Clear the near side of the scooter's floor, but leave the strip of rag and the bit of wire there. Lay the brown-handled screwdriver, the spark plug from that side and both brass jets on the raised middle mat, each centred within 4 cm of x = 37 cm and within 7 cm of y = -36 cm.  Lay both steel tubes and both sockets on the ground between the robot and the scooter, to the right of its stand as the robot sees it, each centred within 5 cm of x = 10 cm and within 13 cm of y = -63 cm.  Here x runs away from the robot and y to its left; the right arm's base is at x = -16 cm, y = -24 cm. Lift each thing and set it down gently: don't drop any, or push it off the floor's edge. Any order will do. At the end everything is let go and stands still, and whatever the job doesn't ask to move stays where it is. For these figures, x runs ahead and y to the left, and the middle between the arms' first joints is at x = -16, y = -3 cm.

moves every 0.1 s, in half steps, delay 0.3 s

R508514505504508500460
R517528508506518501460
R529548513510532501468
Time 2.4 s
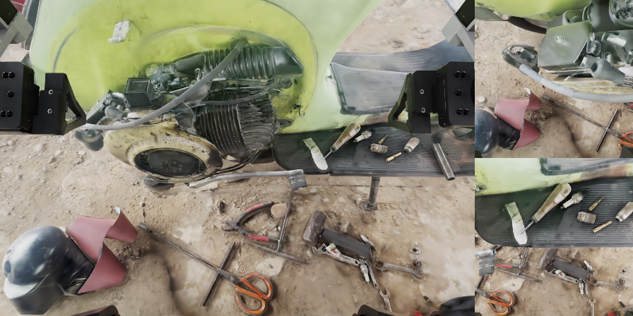C559 R563563307500590543600501497092 L434561306501589546600499501092

R541552516518544500489
R552550523524552498494
R558548529528556497500
R561546536530558497500
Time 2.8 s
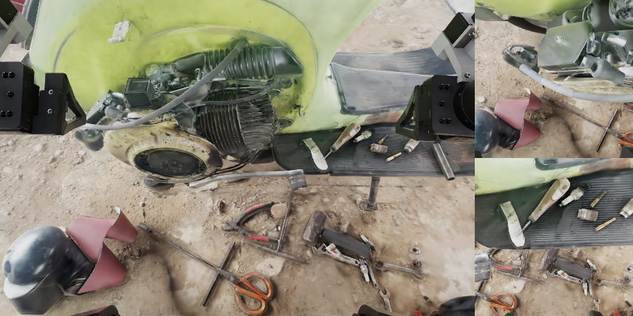C559 R564571308501591542600503491045 L434561306501589546600499501092

R563546538531560495500
R567546538533560495500
R571544540533562495500
R557520531529548495500
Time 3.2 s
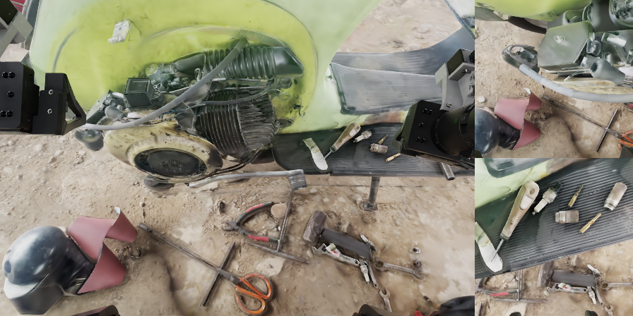C559 R570583310511588545595504468042 L434561306501589546600499501092

R557518535529544495500
R561528538527544494500
R557538531520542496500
R561544536516538497500
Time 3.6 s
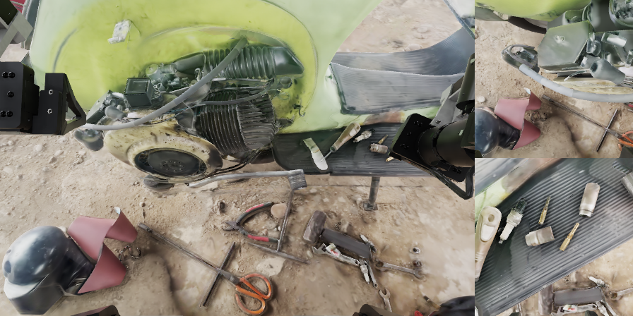C559 R577592314523584549585508447042 L434561306501589546600499501092

R561536540514532495500
R561534540514530495500
R553530533512526495500
R540518522510520497500
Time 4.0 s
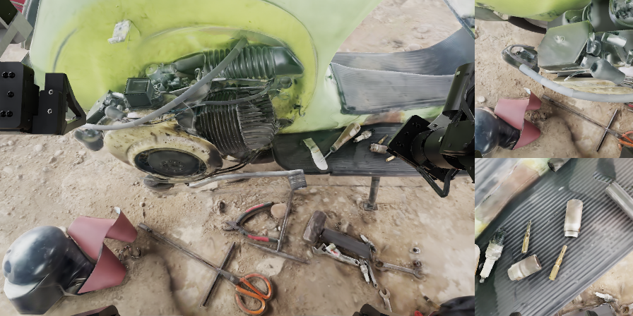C559 R583599319531581550575511435042 L434561306501589546600499501092

R534514519508514497500
R531512517506512497500
R529516515504510496500
R527516512504508496500
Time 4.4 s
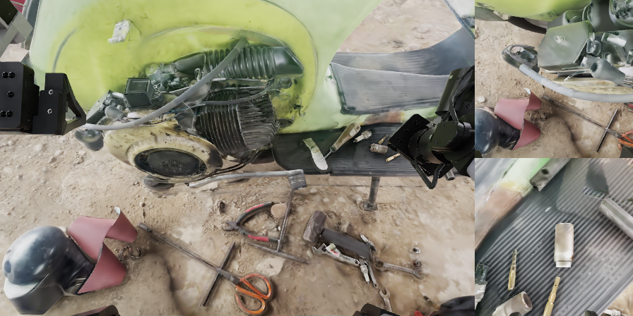C559 R589604323535579550570514430042 L434561306501589546600499501092

R525512510504508496500
R525514510502508496500
R521516510500506498500
R521516508500506498500
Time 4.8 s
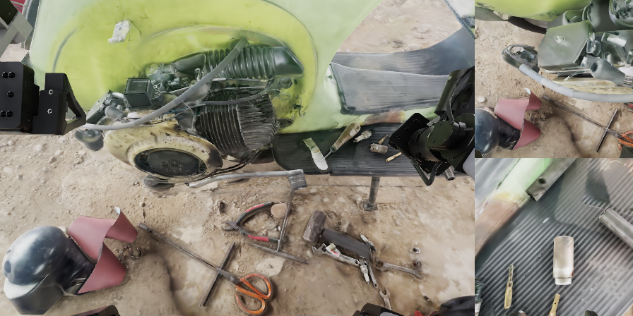C559 R591606326537578551568514428042 L434561306501589546600499501092

R520506506502506496500
R516500505504504496500
R514498503502504496500
R512500501
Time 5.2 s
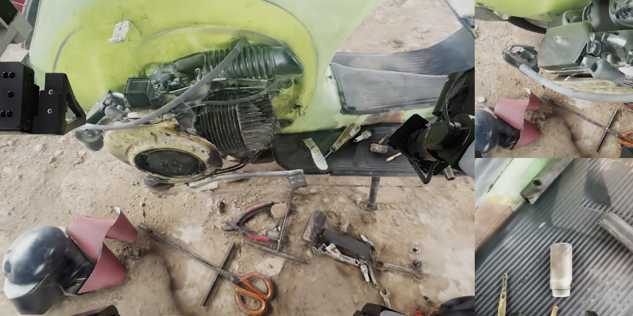C559 R592609327537579550568514428042 L434561306501589546600499501092

R512500499
R512500499
R512502499
R510500499
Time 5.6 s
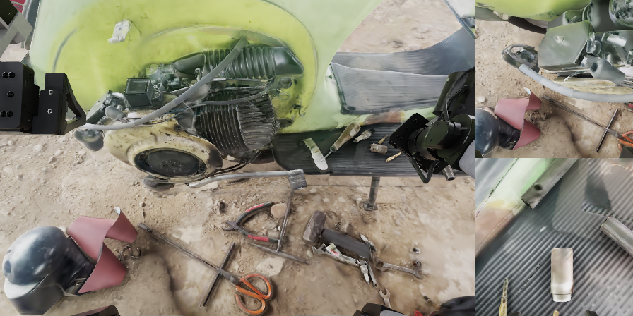C559 R593609328537578551568515428042 L434561306501589546600499501092

R506500501
hold
hold
hold
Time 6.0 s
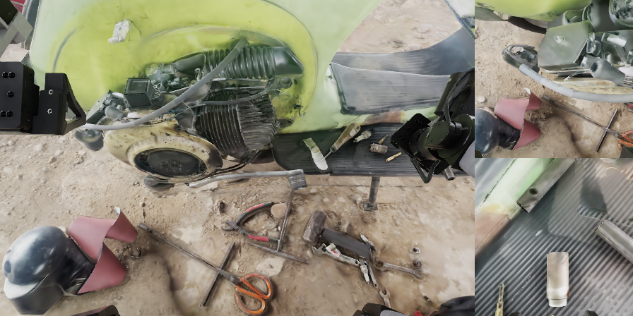C559 R594609328538577550567514427042 L434561306501589546600499501092

hold
hold
R502504504
R505508507
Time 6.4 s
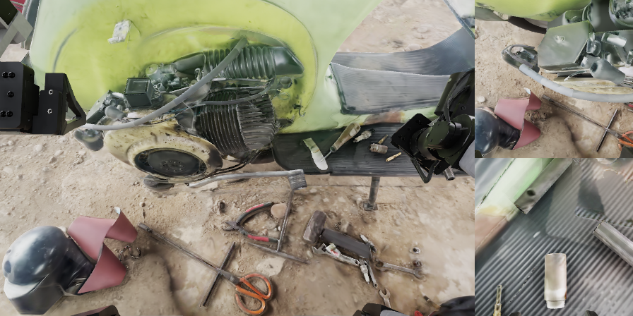C559 R595609328539577550566514427042 L434561306501589546600499501092

R507508509
R509508509
R509506513
R509504513
R509504515
R509502515
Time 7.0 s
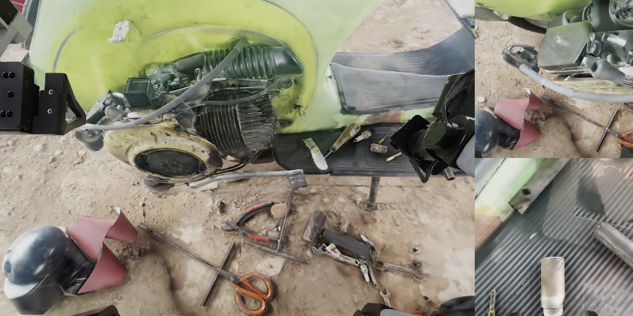C559 R596611328539578549566513426042 L434561306501589546600499501092

R509500517
R508500519
R510500519
R510498519506496501500
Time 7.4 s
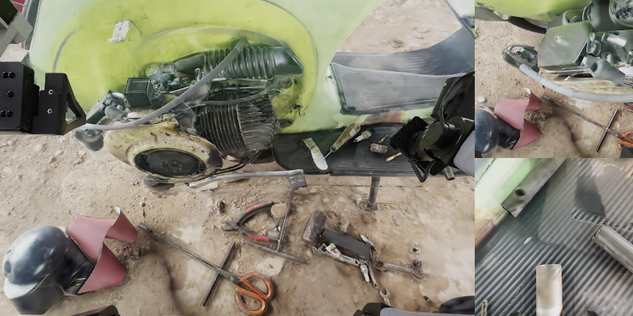C559 R597613329540578548565513425042 L434561306501589546600499501092

R510496521506496501500
R508496525506496501500
R504496524506494501500
R500500500500500500500
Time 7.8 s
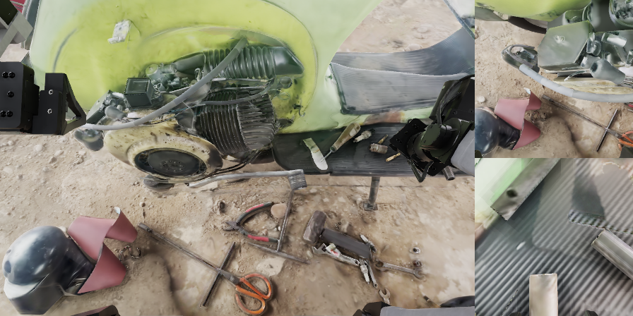C559 R599616330540578547565512425042 L434561306501589546600499501092

R500500500
hold
hold
R498500498500500500465
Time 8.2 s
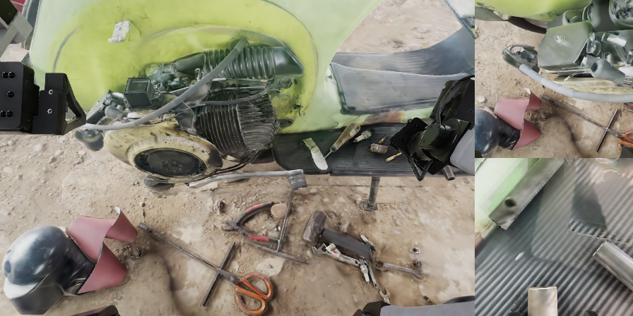C559 R600616331541578548565513425042 L434561306501589546600499501092

R498500498500500500465
R498502498500500500483
R498502498500500500489
R498502498500500500489
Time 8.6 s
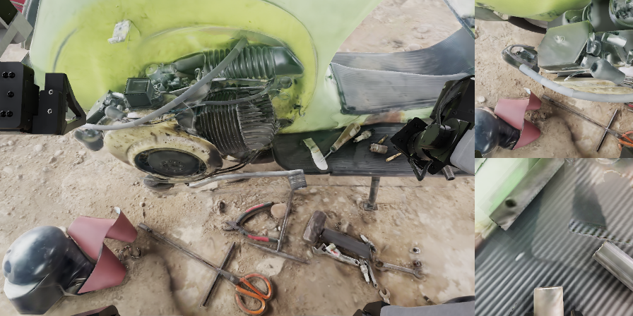C559 R600616331541577548565513425022 L434561306501589546600499501092

R498502498500500500489
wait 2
R483482486
R466462475
R455436442
R449414417504504498490
R471438401504506500490
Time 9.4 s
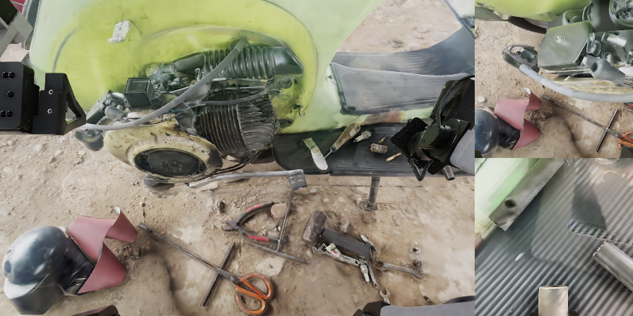C559 R599616331541578548565512425019 L434561306501589546600499501092

R491478397502510502490
R505518398499508506490
R505526426497506506490
R508530453501500506490
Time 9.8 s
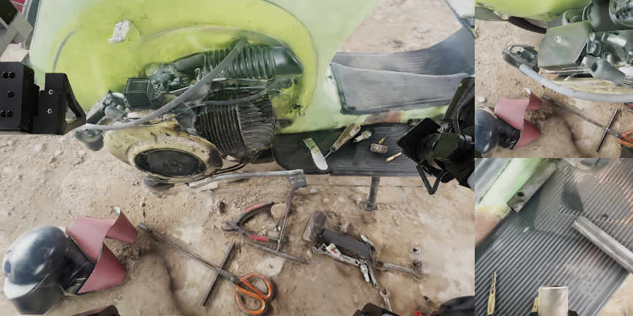C559 R594604320543574551564514425019 L434561306501589546600499501092

R514536473508496505490
R525552472512498503490
R519532486514496501490
R523526508518492500490
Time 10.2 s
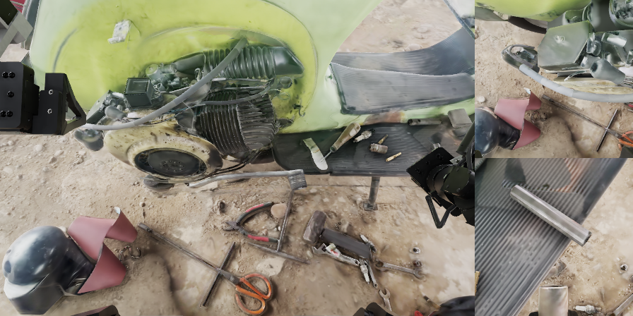C559 R597610307546577545557513419019 L434561306501589546600499501092

R530530523520492498490
R539552518518494500490
R525542516514492499490
R528536525518492498490
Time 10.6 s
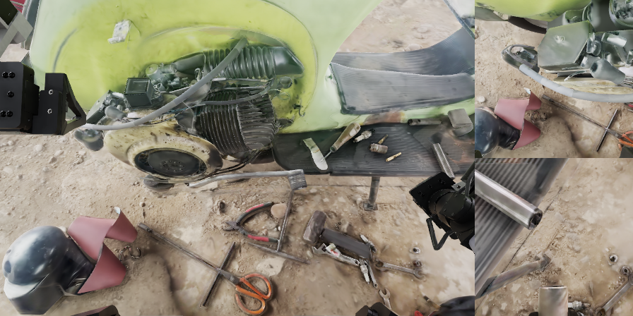C559 R602620300546578543554514417019 L434561306501589546600499501092

R535532533523492494490
R543550530520496496490
R532536527518494498490
R533530533521494494490
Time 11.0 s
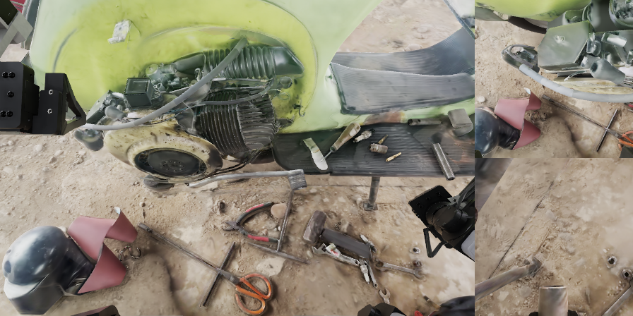C559 R607630298545578543551516416019 L434561306501589546600499501092

R539530538521494492490
R543552534518494496490
R532536529516494495490
R537528537521494494490
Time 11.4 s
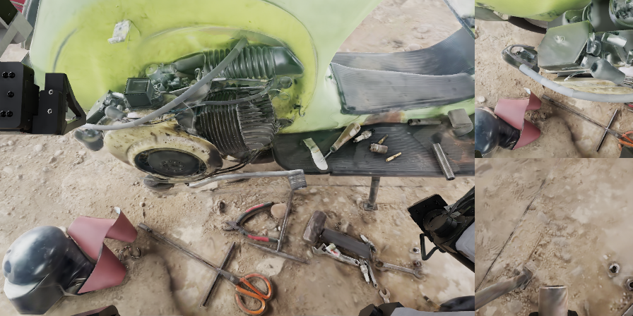C559 R612641299545578543549519415019 L434561306501589546600499501092

R546524546523494490490
R552544545521494492490
R544528542519494492490
R544526546521494490490
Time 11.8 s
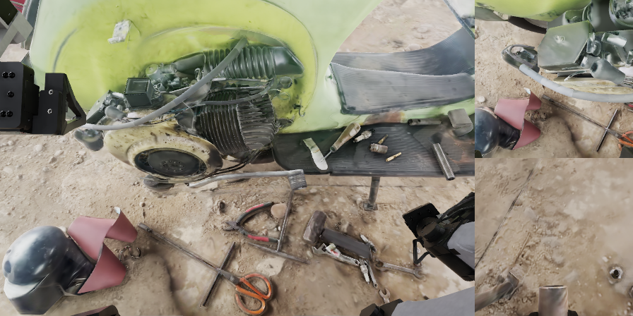C559 R615653298544579543547520414019 L434561306501589546600499501092

R544530548521494490490
R546552546519494492490
R533538537517494493490
R529530537517494493490
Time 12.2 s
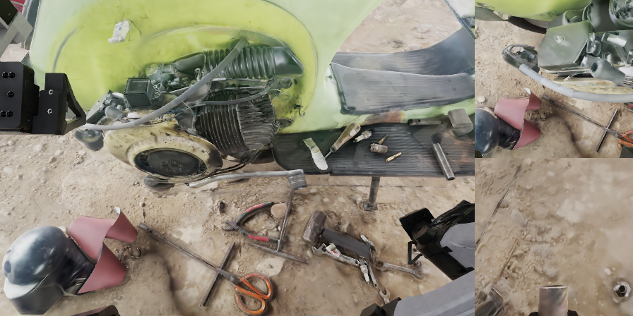C559 R620663299545578544545522414019 L434561306501589546600499501092

R525522536517494493490
R525528536517494493490
R515518529514494495490
R512512527512494497490
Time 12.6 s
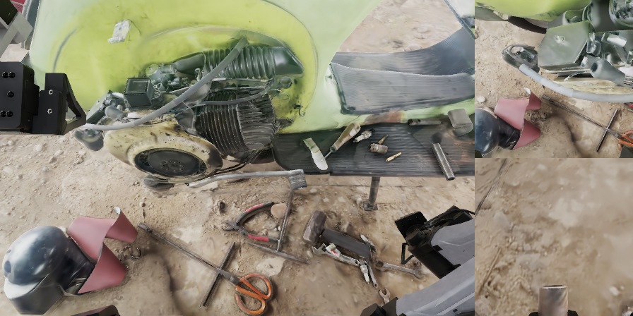C559 R623673301546577544545523414019 L434561306501589546600499501092

R512508527512492497490
R514506527512492497490
R508510525512494497490
R504510522510494499490
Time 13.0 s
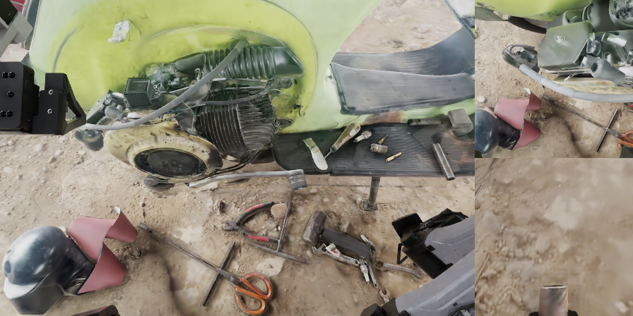C559 R625678302547576545545524414019 L434561306501589546600499501092

R506510523510494499490
R506510523510492499490
R506510525512492497490
R504512522510492499490
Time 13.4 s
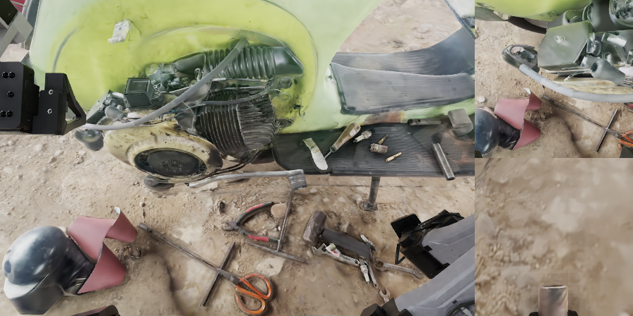C559 R625681303547576546545524414019 L434561306501589546600499501092

R502506522510494499490
R504498522510494499490
R504494522510494497490
R504494522510494499490
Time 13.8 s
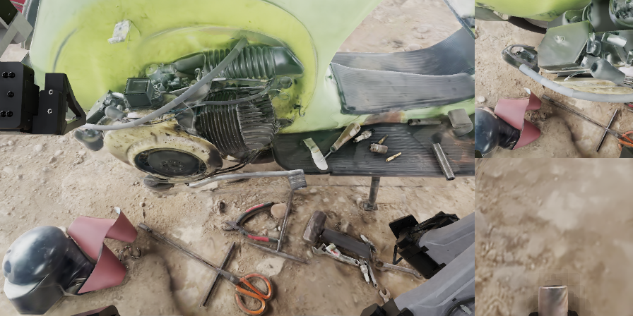C559 R625684303547576546545524414019 L434561306501589546600499501092

R502496520510494499490
R502496520510494499490
R500496518508494499490
R499496512506494501490
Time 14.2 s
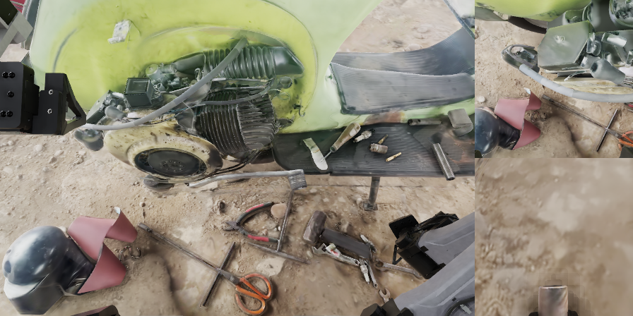C559 R626684303547575546545524414019 L434561306501589546600499501092

R499498508
R500500504
hold
hold
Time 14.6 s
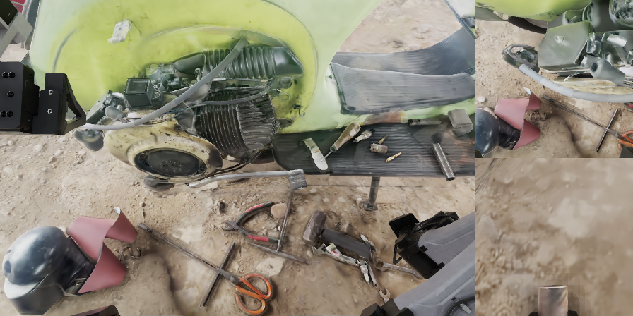C559 R626683305546573550547527416019 L434561306501589546600499501092

hold
hold
hold
hold
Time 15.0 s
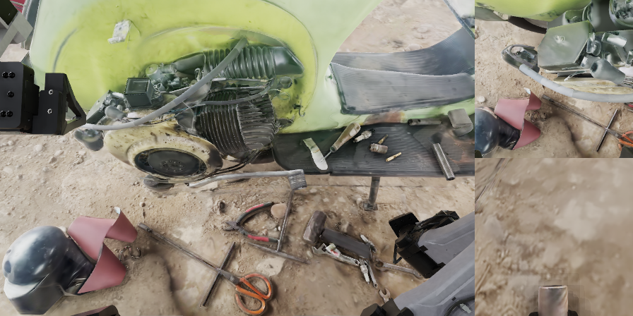C559 R626683306546573551548528417019 L434561306501589546600499501092

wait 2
R500500500500500500519
R500500500500500500519
R500500500500502500514
R500498500
R500472500
R500444500
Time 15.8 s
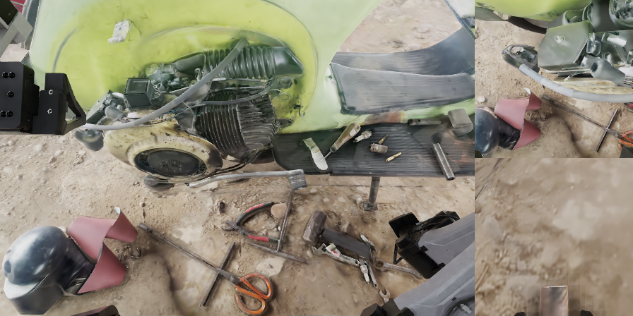C559 R626683306546573551548528417037 L434561306501589546600499501092

R495402493
R493366487500504500500
R480352482500510504500
R462360475497514510500
R437380466492520519500
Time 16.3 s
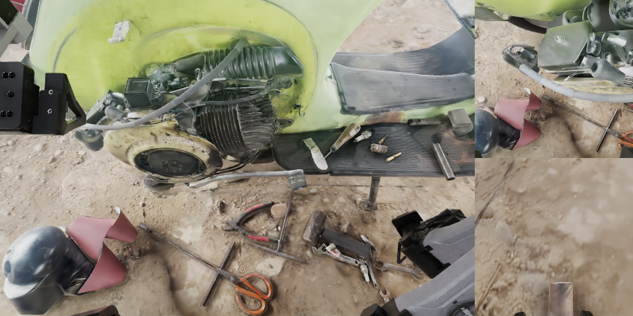C559 R625675306546572551548528417037 L434561306501589546600499501092

R421394463488526525500
R407406464485530529500
R401414459483534531500
R396422450479540534500
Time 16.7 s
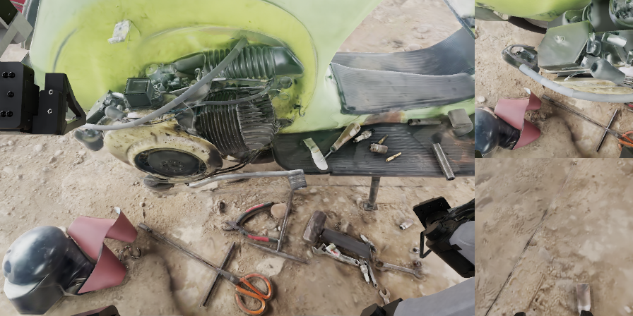C559 R623648306549569553546532417037 L434561306501589546600499501092

R396428447477542536500
R404420455477546534500
R409410462477548530500
R404418477477552528500
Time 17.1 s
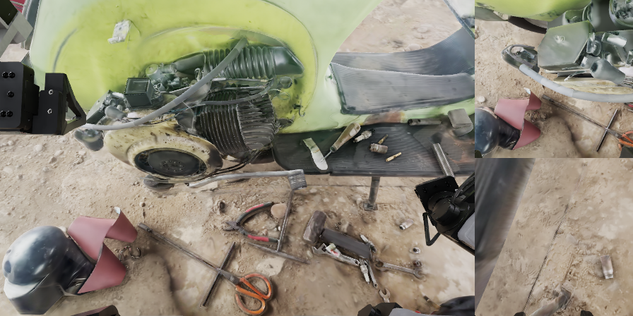C559 R610629307548573549535536413037 L434561306501589546600499501092

R401428487475554528500
R412454492474552524500
R430480494472552520500
R442498493472548516500
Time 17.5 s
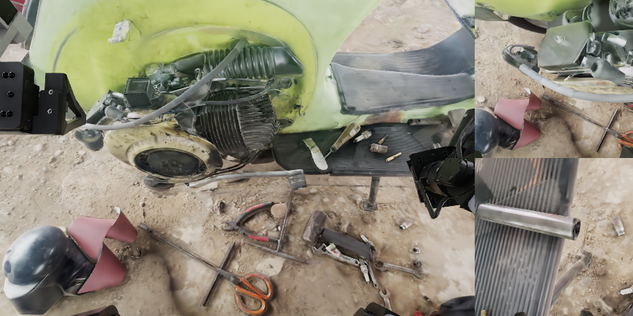C559 R595612312543580541518537409037 L434561306501589546600499501092

R464502479475538510500
R469492487482534504500
R472488494484532503500
R472490503482530500500
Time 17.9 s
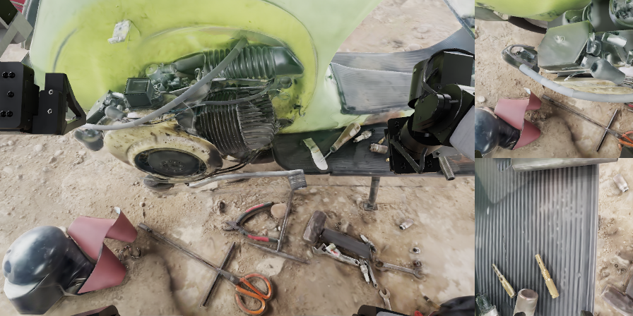C559 R583607321538588530499533405037 L434561306501589546600499501092

R472492501484524501500
R479492488482522498500
R490492475484518497500
R494494475484516495500
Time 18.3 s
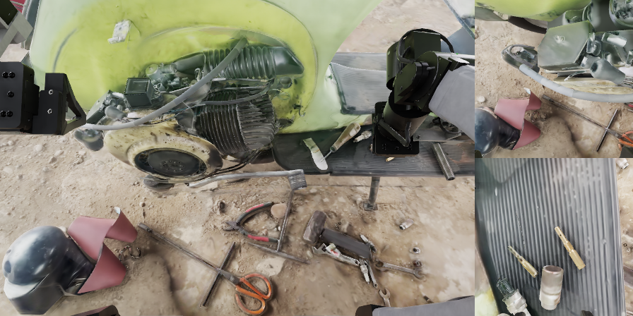C559 R577606328536590524486530406037 L434561306501589546600499501092

R498498476484512495500
R498500480482512494500
R498500482484510495500
R496498482484510495500
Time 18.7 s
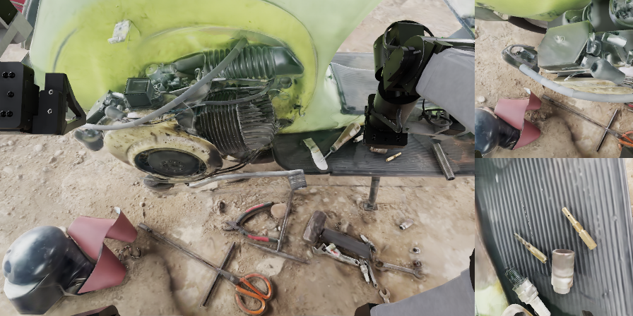C559 R574606330534592521480529406037 L434561306501589546600499501092

R494498479485508493500
R496498478485508493500
R499496472485506493500
R503494468485506493500
